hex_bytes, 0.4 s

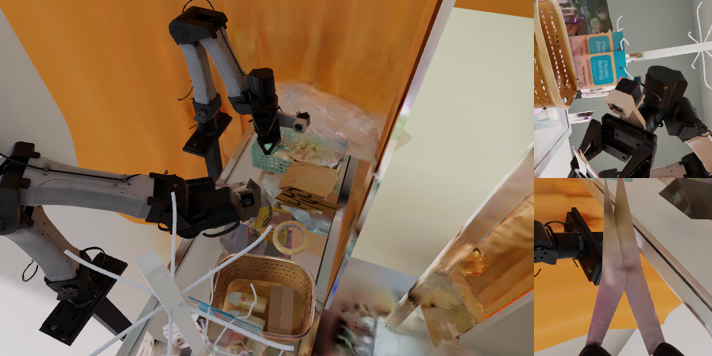R -136 656 492, 5 60 80, 16 79 -60, 70. L -1 608 627, -4 -5 -100, -14 -99 6, 60. Camera 820, 0 77 64, 100 0 0

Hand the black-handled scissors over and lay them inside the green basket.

89F7918619E3AD690BAFC8037FD8058008008005F0
